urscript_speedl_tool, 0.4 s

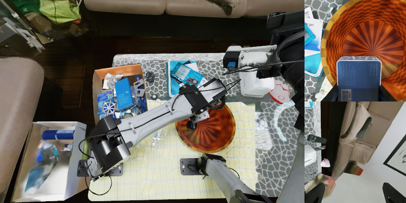R 281 270 264, 14 41 90, -30 -85 44, 92. L 191 596 175, 33 94 14, 35 1 -94, 55. Camera 736, 1 94 34, 100 -1 0

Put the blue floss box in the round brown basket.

speedl(in_tool([0.000, 0.000, 0.000, 0.00, 0.00, 0.00]), a=5) # right
rq_move(0) # right
speedl(in_tool([0.065, 0.080, 0.104, -0.03, 0.04, -0.03]), a=5) # left
rq_move(215) # left
